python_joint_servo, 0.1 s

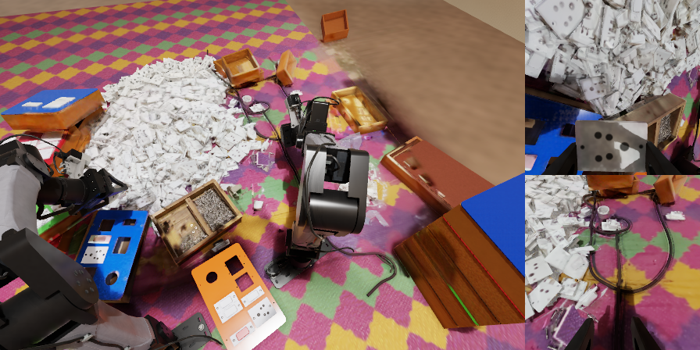R joints -41 78 41 0 -24 -16, 332 -391 129, 81 -17 -56, -23 -97 -3, 36. L joints 5 100 88 -66 32 7, 370 144 162, 22 -50 -84, -15 -87 48, 58. Camera -108 3 707, 47 -32 -82, -55 -83 0
right.servo_j([-0.724, 1.368, 0.717, -0.004, -0.414, -0.280])
right.gripper.move(0.036)
left.servo_j([0.090, 1.745, 1.531, -1.144, 0.558, 0.129])
left.gripper.move(0.058)

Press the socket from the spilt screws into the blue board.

right.servo_j([-0.806, 1.355, 0.751, -0.160, -0.307, -0.496])
right.gripper.move(0.035)
left.servo_j([0.123, 1.753, 1.551, -1.186, 0.445, 0.341])
left.gripper.move(0.043)
